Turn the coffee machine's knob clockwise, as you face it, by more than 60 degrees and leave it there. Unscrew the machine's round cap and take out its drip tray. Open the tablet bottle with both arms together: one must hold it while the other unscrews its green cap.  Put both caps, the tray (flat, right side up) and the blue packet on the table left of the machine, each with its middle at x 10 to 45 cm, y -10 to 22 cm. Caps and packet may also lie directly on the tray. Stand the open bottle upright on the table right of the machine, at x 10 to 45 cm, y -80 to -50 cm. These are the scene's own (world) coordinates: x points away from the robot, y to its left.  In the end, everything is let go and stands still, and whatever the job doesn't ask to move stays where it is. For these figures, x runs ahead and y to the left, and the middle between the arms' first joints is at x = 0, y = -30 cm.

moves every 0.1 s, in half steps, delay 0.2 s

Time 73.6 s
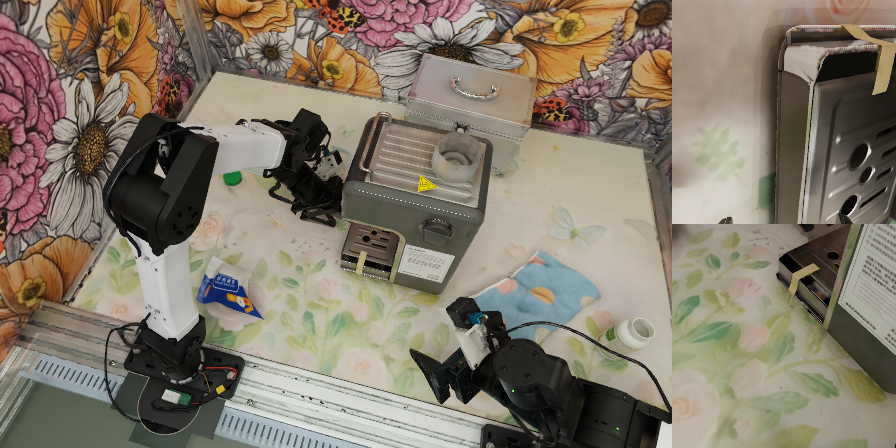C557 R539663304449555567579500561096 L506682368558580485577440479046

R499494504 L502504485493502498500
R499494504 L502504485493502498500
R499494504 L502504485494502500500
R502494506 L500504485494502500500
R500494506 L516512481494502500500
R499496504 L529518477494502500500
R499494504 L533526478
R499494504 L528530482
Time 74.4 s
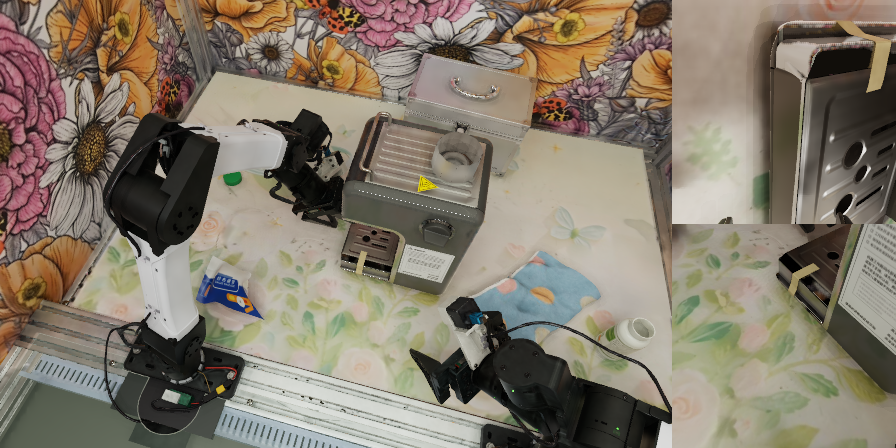C557 R539663304449555567579500561096 L508682367558580484577440479046

R502494506 L514532490
R500494506 L507532494
R499496504 L497528497
R499496504 L489528499
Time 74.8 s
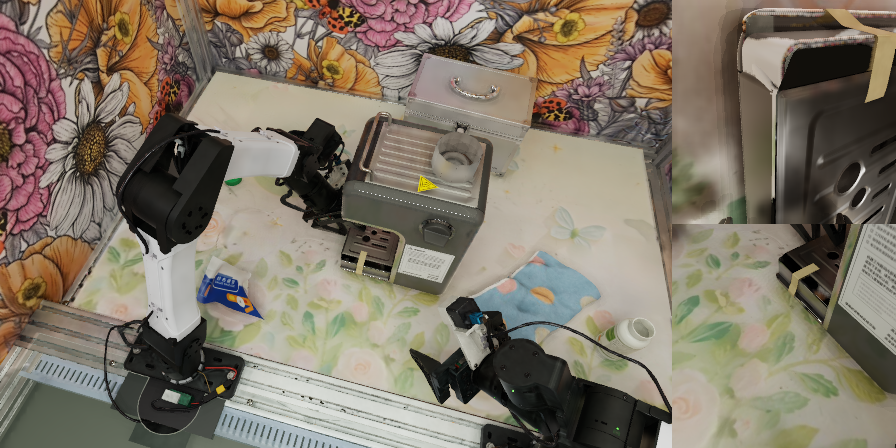C557 R539663304449555567580500561096 L511686365558580483577439479046

R499494504 L479524500
R499494504 L471524500
R499494504 L466524499497502497500
R502496506 L461524500494500493500
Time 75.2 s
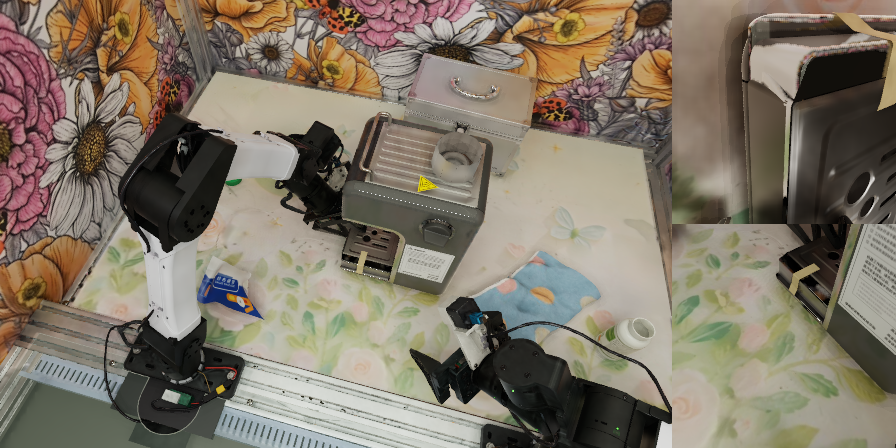C557 R539663304449555567580500561096 L511687365560578483575437479046

R500494506 L461522500492500488494
R499494504 L464518497491502482494
R499494504 L470516496489502476491
R499494504 L474516495488502472494
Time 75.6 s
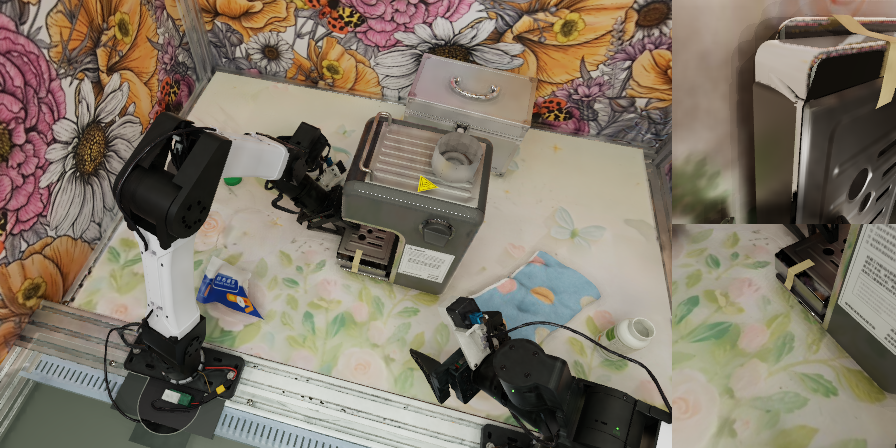C557 R539663304449555567580500561096 L508687367567572482569430481041

R499494504 L479512491489502474495
R499494504 L485510490489504476500
R500494506 L489504489490504480500
R499494504 L493502489490504480500
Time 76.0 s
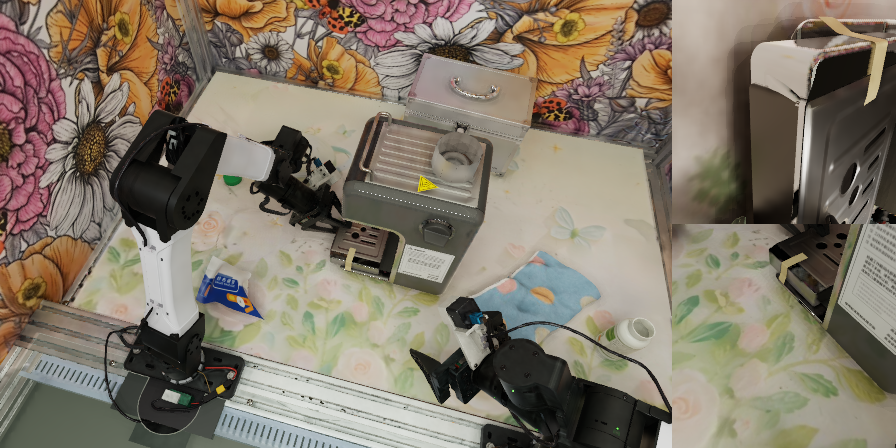C557 R539663304449555567580500561096 L505687368577560479558420484034

R499494504 L493500489494502485500
R499494504 L495498489495502489500
R500494506 L495498491496502493500
R500494506 L495498491496502495500
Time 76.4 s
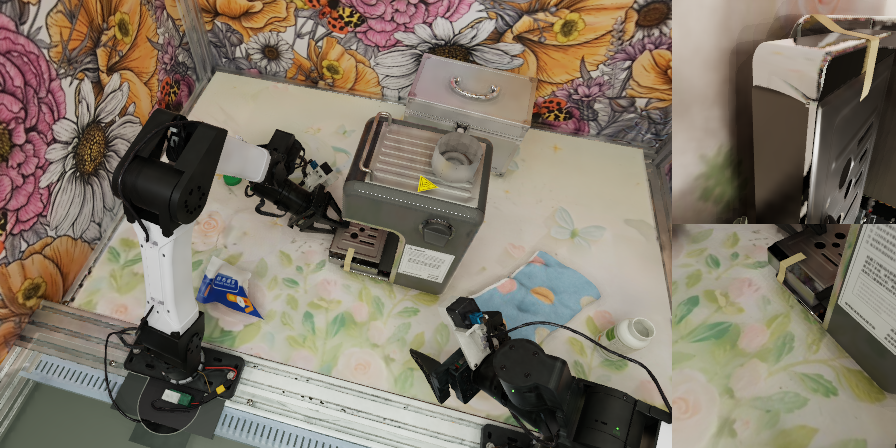C557 R539663304449555567580500561096 L505687367581554477553416486034

R499494504 L495498491496502495500
R499494504 L495498491496502495500
R499494504 L495498491496502495500
R499494504 L495498491496502495500
R499494504 L498498492
R500494506 L498498494
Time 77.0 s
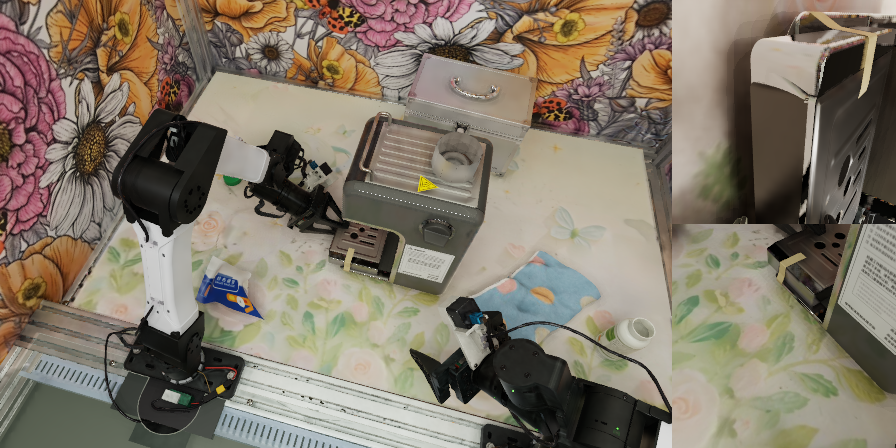C557 R539663304449555567580500561096 L505687367581553477551415486034

R500494506 L499500496
R499496504
R499494504
R499494504
